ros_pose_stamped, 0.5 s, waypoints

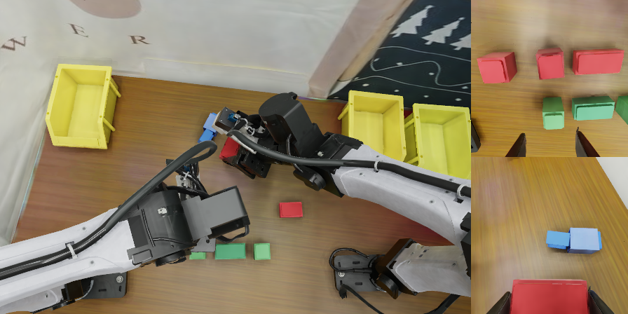R 257 -12 75, 28 65 -71, 91 -41 -1, 63. L 85 71 104, 5 -2 -100, -5 -100 2, 41. Camera 49 -2 728, 27 -2 -96, -2 -100 1
right_pose: {position: {x: 0.2565, y: -0.0123, z: 0.0749}, orientation: {x: -0.779, y: -0.498, z: -0.317, w: 0.211}}
right_gripper: {position: 0.0629}
left_pose: {position: {x: 0.0853, y: 0.0709, z: 0.1042}, orientation: {x: 0.999, y: -0.022, z: 0.023, w: 0.011}}
left_gripper: {position: 0.0408}

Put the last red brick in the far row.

right_pose: {position: {x: 0.1363, y: -0.0647, z: 0.0810}, orientation: {x: -0.655, y: -0.647, z: -0.279, w: 0.273}}
right_gripper: {position: 0.0219}
left_pose: {position: {x: 0.1661, y: 0.0905, z: 0.1318}, orientation: {x: 0.966, y: -0.221, z: 0.129, w: 0.029}}
left_gripper: {position: 0.0402}
